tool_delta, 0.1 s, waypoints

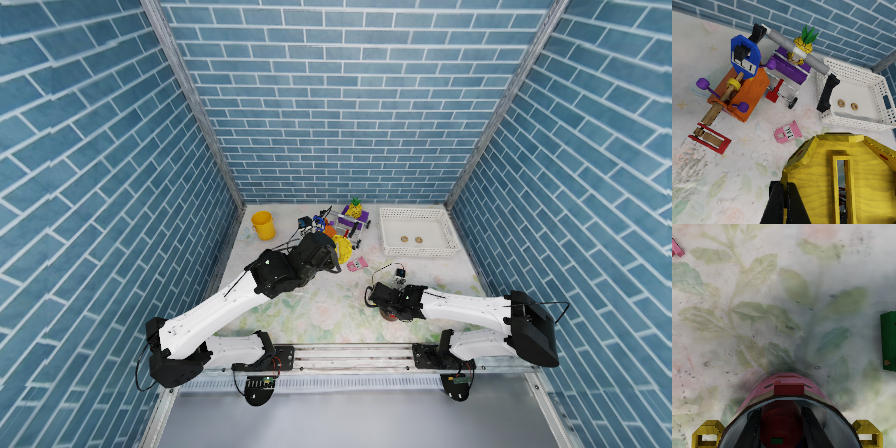R 222 804 317, 11 87 49, 97 2 -24, 29. L -31 554 368, 26 62 74, 93 -37 -2, 4. Camera 864, 1 76 65, 100 -1 0

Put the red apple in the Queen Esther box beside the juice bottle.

R495505508499500500494 L499500500500501501496
